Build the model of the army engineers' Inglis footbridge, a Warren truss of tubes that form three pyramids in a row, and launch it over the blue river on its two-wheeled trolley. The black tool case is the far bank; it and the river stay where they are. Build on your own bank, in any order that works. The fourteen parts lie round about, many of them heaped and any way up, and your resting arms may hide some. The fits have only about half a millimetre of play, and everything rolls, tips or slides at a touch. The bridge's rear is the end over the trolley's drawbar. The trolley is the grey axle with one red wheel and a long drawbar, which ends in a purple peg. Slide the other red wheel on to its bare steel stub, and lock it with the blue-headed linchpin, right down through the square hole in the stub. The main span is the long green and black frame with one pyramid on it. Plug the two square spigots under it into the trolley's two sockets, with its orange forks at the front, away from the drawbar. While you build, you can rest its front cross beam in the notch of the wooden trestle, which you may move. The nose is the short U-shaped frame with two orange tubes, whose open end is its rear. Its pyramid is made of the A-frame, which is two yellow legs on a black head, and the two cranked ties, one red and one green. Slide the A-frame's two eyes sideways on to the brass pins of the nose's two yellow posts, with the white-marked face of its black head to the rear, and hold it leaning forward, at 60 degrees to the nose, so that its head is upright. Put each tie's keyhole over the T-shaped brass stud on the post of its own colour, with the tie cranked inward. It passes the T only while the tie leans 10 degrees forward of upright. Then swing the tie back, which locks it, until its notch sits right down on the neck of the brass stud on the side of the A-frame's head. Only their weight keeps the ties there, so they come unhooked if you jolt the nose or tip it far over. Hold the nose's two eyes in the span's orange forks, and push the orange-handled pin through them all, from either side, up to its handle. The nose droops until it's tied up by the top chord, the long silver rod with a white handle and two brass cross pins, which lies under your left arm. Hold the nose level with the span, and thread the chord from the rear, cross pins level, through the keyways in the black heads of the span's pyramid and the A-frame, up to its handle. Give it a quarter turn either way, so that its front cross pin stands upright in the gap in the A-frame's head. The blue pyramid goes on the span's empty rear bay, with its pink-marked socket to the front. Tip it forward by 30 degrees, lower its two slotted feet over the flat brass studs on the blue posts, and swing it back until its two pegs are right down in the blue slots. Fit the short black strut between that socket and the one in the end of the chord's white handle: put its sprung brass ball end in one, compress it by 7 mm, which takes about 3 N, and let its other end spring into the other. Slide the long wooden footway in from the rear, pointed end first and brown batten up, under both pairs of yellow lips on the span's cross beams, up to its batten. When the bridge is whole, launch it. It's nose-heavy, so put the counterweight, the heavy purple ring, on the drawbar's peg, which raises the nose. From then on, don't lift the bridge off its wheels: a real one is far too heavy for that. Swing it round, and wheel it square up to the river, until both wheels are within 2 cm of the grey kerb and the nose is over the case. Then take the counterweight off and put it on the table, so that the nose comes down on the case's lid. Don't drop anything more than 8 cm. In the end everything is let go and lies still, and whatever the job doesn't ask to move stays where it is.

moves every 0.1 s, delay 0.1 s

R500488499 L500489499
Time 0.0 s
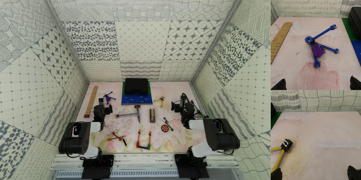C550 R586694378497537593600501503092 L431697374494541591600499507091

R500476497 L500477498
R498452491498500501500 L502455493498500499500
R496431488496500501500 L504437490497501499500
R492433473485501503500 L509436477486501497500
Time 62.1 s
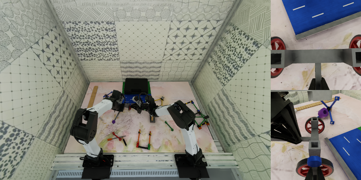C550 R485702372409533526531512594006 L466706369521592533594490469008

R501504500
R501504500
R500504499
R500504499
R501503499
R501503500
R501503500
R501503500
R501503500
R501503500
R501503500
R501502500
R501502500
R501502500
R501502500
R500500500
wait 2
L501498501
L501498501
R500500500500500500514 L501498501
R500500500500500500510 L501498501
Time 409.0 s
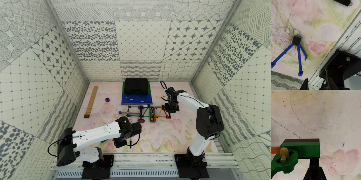C550 R566702356501600502600500496010 L464687299459591508531522408027

L462524518514505537505
L468524518511505525500
L478521519510504513500
L491516518509503502500
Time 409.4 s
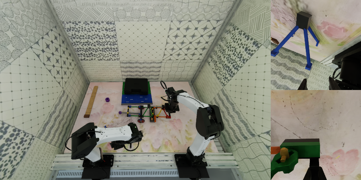C550 R566702356501600502600500496010 L451694300432571515517536408031

L497515517508502498500
L502512514506502497500
L503509512505502498500
L504506510504503498500
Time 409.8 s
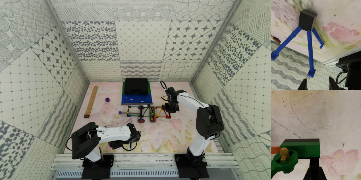C550 R566702356501600502600500496010 L450697302432571517518539410031

L503505509504503498500
L503505508504502499500
L503505508504502499500
L502504507503502499500
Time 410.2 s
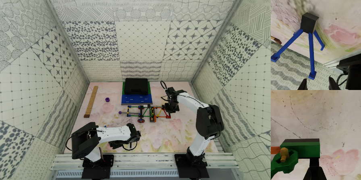C550 R566702356501600502600500496010 L450697303433572519518541410031

L501503505
L501502503
hold
hold
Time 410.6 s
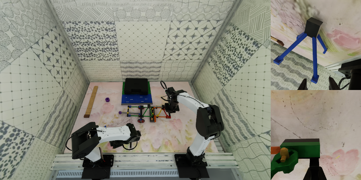C550 R566702356501600502600500496010 L451698305434572522517542411031

hold
hold
hold
L495506503500499501500
L491511506500498501500
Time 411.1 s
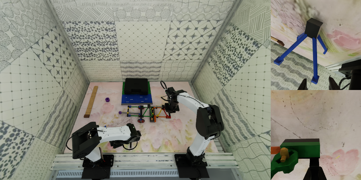C550 R566702356501600502600500496010 L450698305433571521517542411031

L491511506
L493511507
L496511507
L495511506501500499500
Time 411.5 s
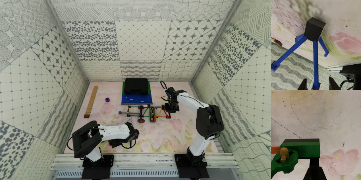C550 R566702356501600502600500496010 L447702307432570519518542411031

L497508505
L499507504
L498508504
L497508504
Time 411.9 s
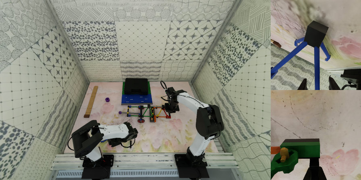C550 R566702356501600502600500496010 L446704308432571519519542411031

L496509504
L498506503
L500504502
L501502502
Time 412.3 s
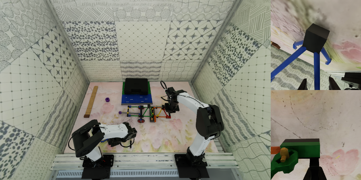C550 R566702356501600502600500496010 L445706308432571519519542411031

hold
hold
hold
L500500500500500500469
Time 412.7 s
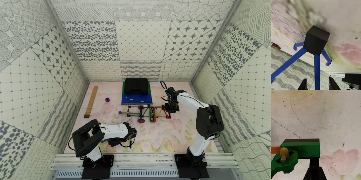C550 R566702356501600502600500496010 L445706309432571520519542411031

L500500500500500500469
L499500500500500500488
L499500499500500500494
L499500499500500500494
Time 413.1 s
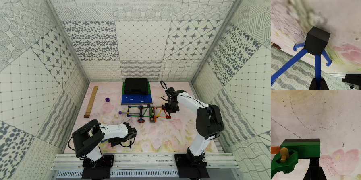C550 R566702356501600502600500496010 L445706309432571520518543411007

L500500499500500500494
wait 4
L502491501
L503483502501500498494
L510469510500500492494
L517458518500500485494
L528452531499501474494
L533453537498504467494
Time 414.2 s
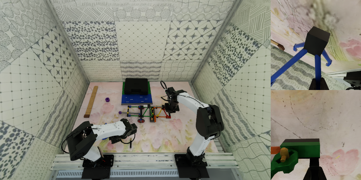C550 R566702356501600502600500496010 L450697315443579522526542413007

L537457539497507462494
L541461539497509458494
L547464540498510455494
L552464542500511452494
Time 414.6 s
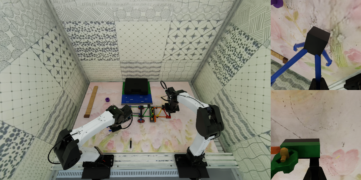C550 R566702356501600502600500496010 L457684327476595519541528413007

L557461543502511449494
L559458545504511448494
L567458548505511446494
L574458551506511446494
